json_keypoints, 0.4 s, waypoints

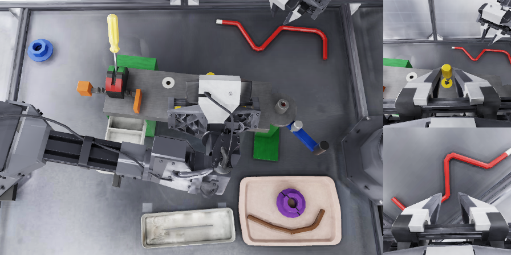R 345 -235 76, -15 14 -98, 67 74 1, 28. L 110 -54 220, 90 1 -44, 0 -100 -1, 17. Camera -151 -22 794, 29 1 -96, 0 -100 -1
{"right": {"points": [362.4, -251.6, 193.2, 328.3, -252.4, 75.6, 360.8, -216.6, 75.9]}, "left": {"points": [2.0, -55.1, 272.8, 109.8, -72.7, 219.8, 109.7, -35.6, 220.3]}}

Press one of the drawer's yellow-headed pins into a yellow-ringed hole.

{"right": {"points": [362.4, -251.6, 193.2, 328.5, -252.2, 75.7, 360.5, -216.9, 75.9]}, "left": {"points": [4.3, -52.3, 261.7, 112.2, -61.2, 208.9, 112.1, -41.2, 209.1]}}
